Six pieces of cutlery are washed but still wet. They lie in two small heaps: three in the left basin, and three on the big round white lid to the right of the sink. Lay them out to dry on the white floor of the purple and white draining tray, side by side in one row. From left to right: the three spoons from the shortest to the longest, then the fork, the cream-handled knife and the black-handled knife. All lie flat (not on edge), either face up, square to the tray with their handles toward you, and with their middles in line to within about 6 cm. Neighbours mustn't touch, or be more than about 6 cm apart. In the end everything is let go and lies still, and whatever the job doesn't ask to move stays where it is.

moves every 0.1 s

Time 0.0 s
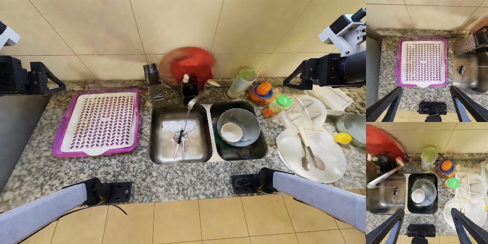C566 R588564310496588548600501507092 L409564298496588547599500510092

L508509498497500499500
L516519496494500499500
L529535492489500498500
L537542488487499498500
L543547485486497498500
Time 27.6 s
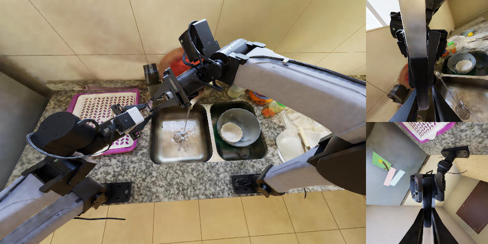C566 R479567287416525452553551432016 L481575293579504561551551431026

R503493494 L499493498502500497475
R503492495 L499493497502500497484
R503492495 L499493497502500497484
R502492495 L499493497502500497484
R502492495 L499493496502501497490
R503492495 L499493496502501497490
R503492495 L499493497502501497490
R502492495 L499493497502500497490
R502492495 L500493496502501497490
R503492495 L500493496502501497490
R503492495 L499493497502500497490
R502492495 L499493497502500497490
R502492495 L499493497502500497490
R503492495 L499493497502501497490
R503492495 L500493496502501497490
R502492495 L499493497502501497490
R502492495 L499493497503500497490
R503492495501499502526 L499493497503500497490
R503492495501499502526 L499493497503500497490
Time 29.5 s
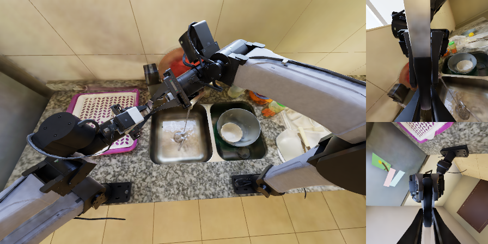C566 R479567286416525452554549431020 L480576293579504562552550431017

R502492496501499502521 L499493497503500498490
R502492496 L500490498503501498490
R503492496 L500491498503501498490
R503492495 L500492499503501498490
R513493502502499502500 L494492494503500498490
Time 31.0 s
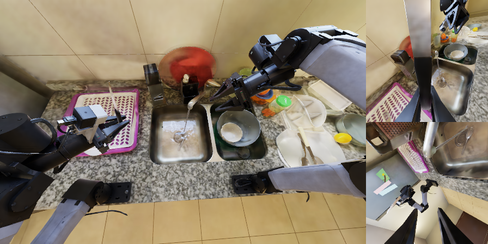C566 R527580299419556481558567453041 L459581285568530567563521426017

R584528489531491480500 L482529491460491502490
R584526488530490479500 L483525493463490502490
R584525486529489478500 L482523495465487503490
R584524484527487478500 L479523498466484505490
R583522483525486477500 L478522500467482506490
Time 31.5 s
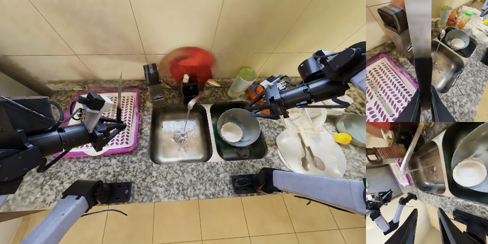C566 R565591299436577508574564479041 L452593286556564553575488435017

R582520482523485477500 L476521502468480508490
R580519480522484476500 L475520503469479509490
R579517480521483476500 L475519503470478510490
R579516481520483476500 L476519503471477511490
R579515484520482475500 L476519503472477512490
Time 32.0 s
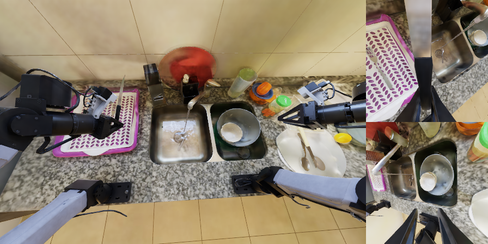C566 R599597294457586528589546497041 L443602289536586535590478464017

R581517486519482475500 L477519503473477513490
R582518487516482475500 L476521503473476514490
R584517488516482475500 L475523502473476516490
R585515489515482473500 L476524502475477517490
R587513489515483472500 L476526501477478517490
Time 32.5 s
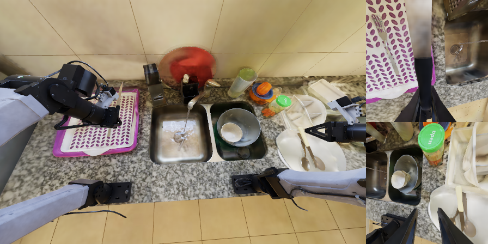C566 R631605287474587541597523513041 L436612294513598514599487496017

R573520492512485476500 L480528498481483514490
R559527495509486480500 L484529496485487512490
R536529501507489485500 L489524495490492508490
R520528504505492489500 L493521496494496505490
R508519505504494493500 L495516494496498503490
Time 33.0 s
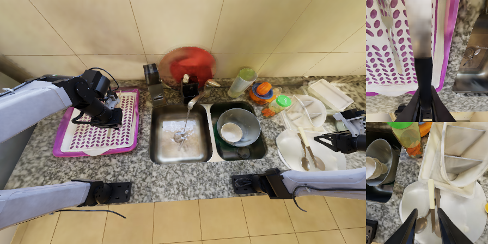C566 R648615284485588546597505523041 L432621295503600503599497510017

R505511504503496496500 L497512493495499503490
R505504504502497497500 L497508493495499502490
R503503503502498499500 L497506493495500502490
R501503503 L497506492494500502490
R500503503 L497506491494500502490
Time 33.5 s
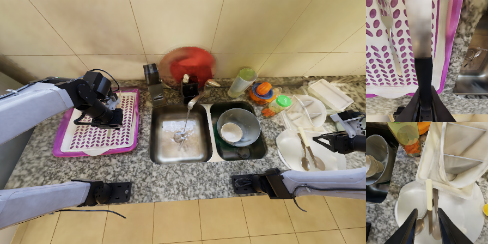C566 R649617285487588546597501525041 L432622296502600504599497512017

R500502503 L497506491494500502490
R500502502 L497506491494501502490
R500502502 L497506491494501502490
R500502503 L497506491494501502490
R500502503 L497506490494501502490
R500502502 L497506490494501502490
R500502502 L497505492495501502490
R500502503 L498505492495501502490
R500502503 L498505492495501502490
R502510501502496500500 L497509492495501501490
R504519500502495499500 L497513492495501501490
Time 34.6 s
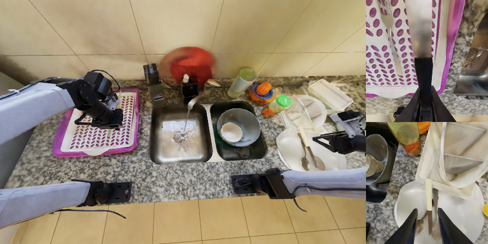C566 R650618284487588546597501526041 L432623295501600503599498512017

R505526499503494499500 L496517492494502501490
R504528500503494499500 L495517494494503501490
R503526502503495499500 L495521496494504501490
R502523504503496499500 L494524496495505501490
R501521504503497499500 L494525495495504501490
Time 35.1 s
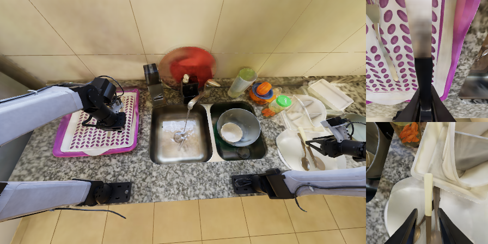C566 R651628283485588546596501529041 L431630295501600499600499510017

R501519504503498499500 L494524495496503501490
R501516504503498499500 L495520497498502501490
R501514503503499499500 L495517497498502501490
R500511503 L495514497498502501490
R499509503 L495512497497502501490
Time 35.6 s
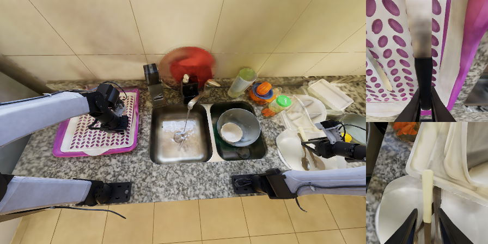C566 R651632283486588546596499530041 L431636295501600500600499508017

R499506503 L495509496497502501490
R498505503 L495507494497502501490
R497504503 L495505493496501501490
R497504503502498502500 L495505492496501501490
R496504502502498502500 L495504493496501501490
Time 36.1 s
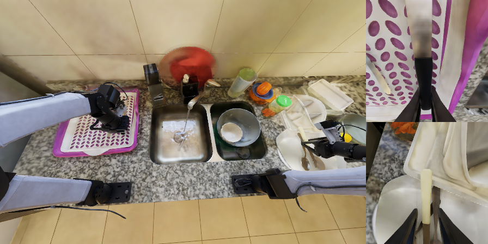C566 R652633284487587547596499530041 L431637295501600500600499508017

R496504502502498502500 L495504493496501501490
R497503502 L495504492496501501490
R497502503 L495504492496501501490
R497502503 L495504492496501501490
R497502503 L495504492496501501490
R497502503 L495503492496501501490
R497502503 L495503493496501501490
R497502502 L496503494496501501490
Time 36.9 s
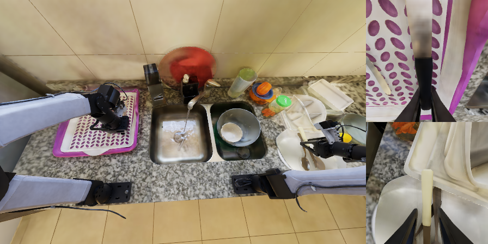C566 R651634284486587547595499530041 L431637295501600500600499508017

R498501501 L496503493496501501490
L496503493496501501490
L496502494496501501490
L496502494496501501490
L496502494496501501490
L496502494496501501490
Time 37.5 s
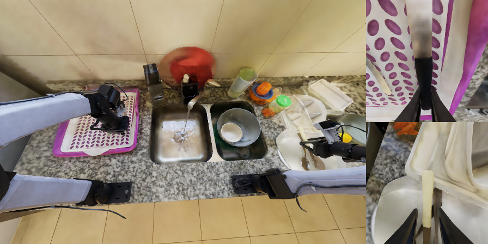C566 R651634284485586548595499531041 L431638295501600500600499508017

L496502494496501501490
L497501494497501501490
L498500495
L499499496
L499499496
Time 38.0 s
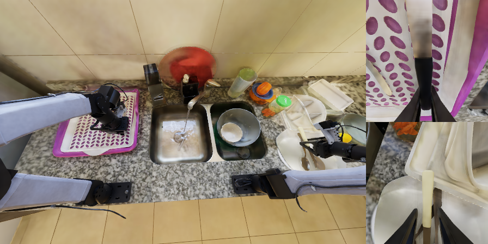C566 R651634284485586548595499531041 L430638295500600498600500507017

L499499496
L499499496
L499499496
L500499497
L500499498
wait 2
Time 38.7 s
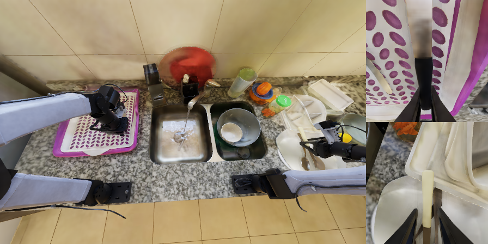C566 R651634284485586548595499531041 L430638294500600497600500507017

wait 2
L502499502
L504499505
L504499505
L504499506
L504499506
L503499506
R499500500500500500460 L503499506501500500514
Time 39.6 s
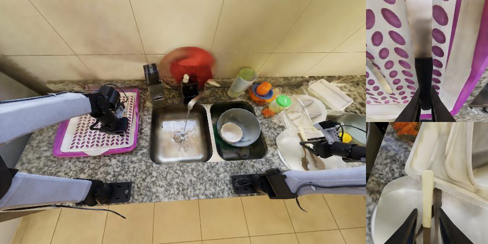C566 R651634284485586548595499531029 L430638293500600496600501507017

R499500500500500500460 L503499506501500500513
R499500500500500500482 L504499506501500500511
R500500500499500500484 L504499505
R500500500499500500484 L504499505
R500500500500500500484 L504499505
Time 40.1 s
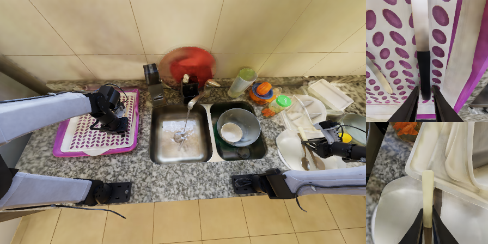C566 R651634284485586548595499531016 L430638293499600496600501507028

R500487500 L504489505
R500475500 L504479505
R488458502498502503490 L511465504503503496500
R479441504497503504490 L519454501505507492500
R458436508494507508490 L535451497511515485500
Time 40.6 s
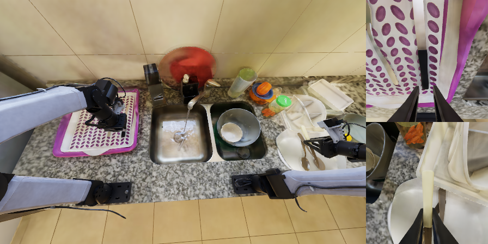C566 R647629283481586547595505530016 L430632295500600497600501506028

R438440510491509513490 L550452495515522478500
R422454511487512520490 L560462493518527474506
R414466507483515524490 L563471491519530473506
R410475504479518528490 L563480490520531473512
R411478503477519528490 L564481495524531472509
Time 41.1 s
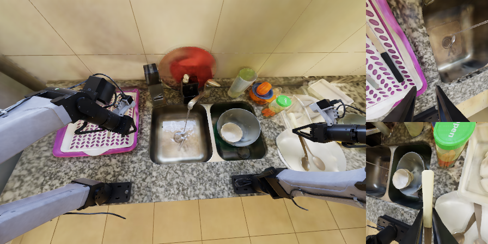C566 R617611290464586537593531519016 L449619290527596512593477472040

R413479503475521527490 L565479501528530472512
R413480503474522527490 L566476504532530471508
R413480504473523527490 L566473505534529471512
R413480504471524528490 L566471506536528471509
R413478503468524528490 L567464507540527470512
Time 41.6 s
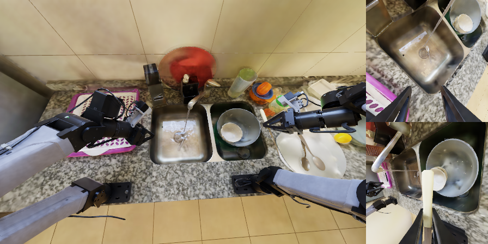C566 R582606293442579517579560489016 L469618287556580523570469436059

R413476503466524529490 L568457508544527469508
R413473501463523529490 L568448509548525467513
R413472500461522529490 L568440509550524466509
R416470499460519528490 L567433507553521465505
R419469501459517528490 L566429505554519465500
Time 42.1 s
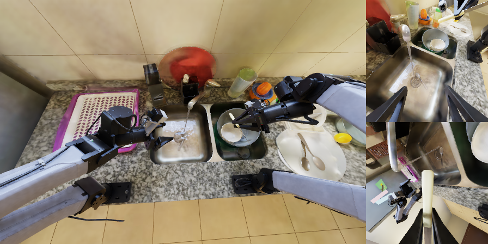C566 R550599290421562496555567449016 L488612287580551532545484412073

R425467500458513527490 L566428501555515464500
R428466499457509526490 L567424499557512462500
R439468498460505522490 L567426501552508463500
R449470497464502519490 L568429503547505465500
R464475499473501515490 L561433505538503469500
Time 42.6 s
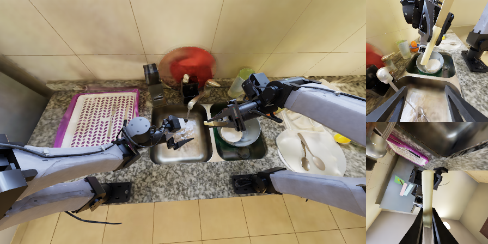C566 R523590286407530477534539415016 L513607288594517530528513405073

R473479500480500512490 L551431510531500473500
R483484502489500508490 L526431509524498476500
R490487503495500506490 L509444504517498482500
R495500504498501500490 L501484499506499494500
R497512503498502495490 L500514496498500503500
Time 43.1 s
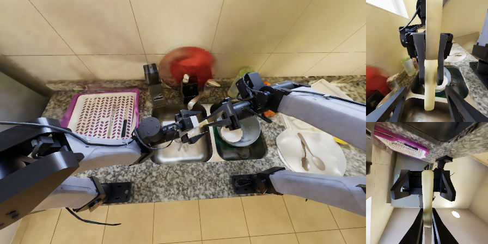C566 R519588285406521474531525408016 L522598292594500533532525408073

R498511502499501495490 L500514495498501503500
R497508503502501496490 L500511495
R497503503504500498490 L500501494
R497501503504500498490 L500496494502501497500
R497500503504500498490 L500494494503501497500
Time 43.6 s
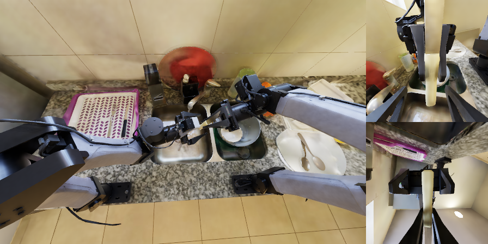C566 R519590285406523474531521407016 L522602292594506533531522408073

R497500503505500499490 L500494494503501497500
R497500503505500499490 L500493494503501496500
R497500503505500499490 L500493494503501496500
R497500502505500499490 L500493493503502497500
R497500502504500499490 L500492493503502496500
R497500502504500499490 L500492493503502496500
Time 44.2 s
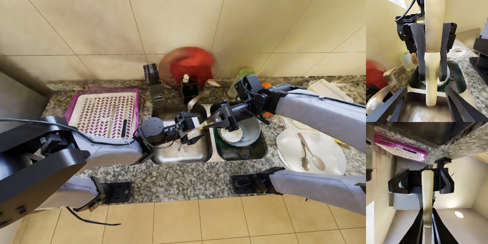C566 R519591285406523474530521407016 L522603292594506533531522408073

R497499502505500499490 L500491493503502496500
R497499502505500499490 L500492493503502496500
R497499502505500499490 L500492493503502496460
R497498502505499499490 L500491493503502496460
R497498502505499499490 L500492493503502496460
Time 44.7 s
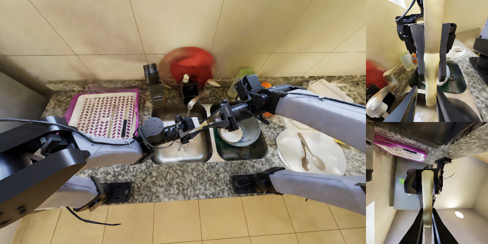C566 R519591285406523474530521407016 L522603292594506533531522408035

R497498502506499499490 L500491493503502496466
R497498502504500499490 L499490496503501496475
R497498502504500499490 L499490497504500496483
R497498502504500499490 L499489497504500496484
R497498502504500499490 L499489498504500496484
R497498502504500499490 L499490498504500496490
R497498502504500499490 L499489498504500496490
R497498502504500499490 L499490498504500496490
R497498501504500499490 L499489498504500496490
